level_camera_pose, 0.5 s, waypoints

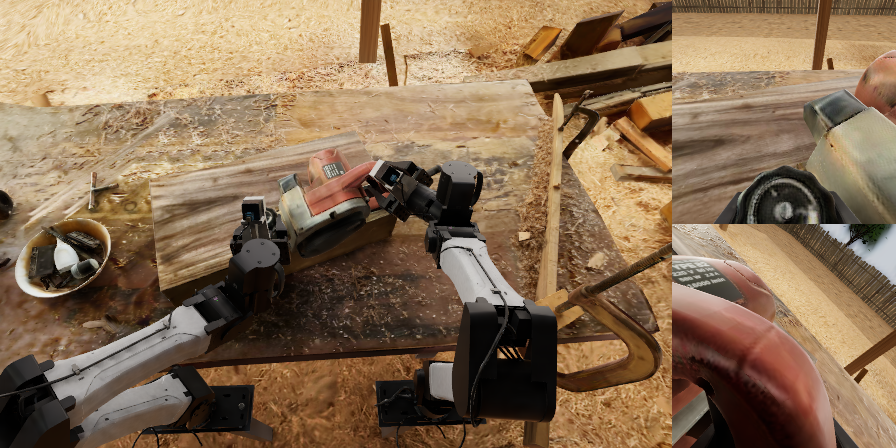R 87 600 502, -64 23 74, 57 -51 65, 59. L -146 615 405, -4 23 97, 100 1 4, 50. Camera 826, -1 84 54, 100 1 0
R522650375436523574557449565059 L464654351496523597600501504050

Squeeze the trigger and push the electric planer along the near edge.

R512654370428526564549454574053 L452656349483524595598509516008
